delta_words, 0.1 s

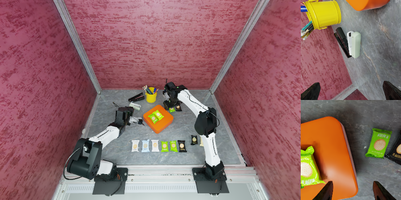R 156 772 570, -9 98 18, 90 0 44, 57. L -145 767 513, 15 55 82, -26 82 -50, 91. Camera 893, 1 77 64, 100 -1 0

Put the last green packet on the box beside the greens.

R right 31 up 8 away 22 tipaway 2 cw 3 tipleft 1 open 1 L right 0 tipaway 0 open 1
